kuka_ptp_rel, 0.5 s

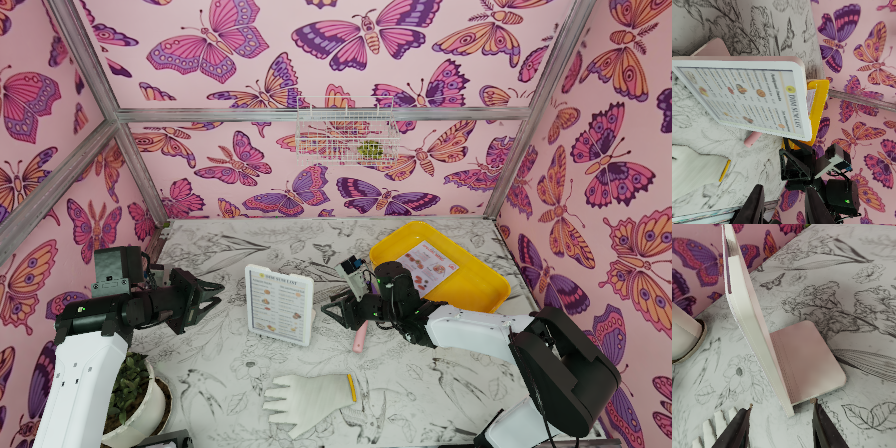R joints 36 89 43 17 -27 11, 298 9 154, 35 83 -43, 75 -53 -40, 36. L joints 10 57 60 -55 42 -55, 257 233 272, 56 -59 -58, 48 -34 81, 24. Camera -130 25 852, 70 -4 -71, -4 -100 2

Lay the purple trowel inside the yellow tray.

R: PTP_REL {A1 1.94, A2 1.10, A3 10.28, A4 -20.96, A5 9.68, A6 9.46}
R: GRIP(39.8)
L: GRIP(25.2)
